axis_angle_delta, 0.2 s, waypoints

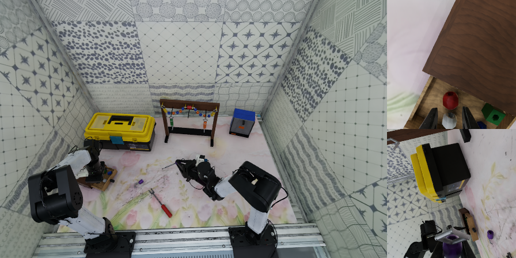R 312 17 119, 64 74 -20, -29 -1 -96, 16. L 269 430 54, -3 24 -97, 99 14 1, 27. Camera -97 -28 876, 64 -4 -77, -4 -100 2

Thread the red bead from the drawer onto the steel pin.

right position: -0.1 0.0 -0.1; rotation: 0.99 0.06 0.14 0.3; gripper: 0.2
left position: 0.2 0.1 -1.6; rotation: -0.77 0.06 0.64 0.7; gripper: 2.8
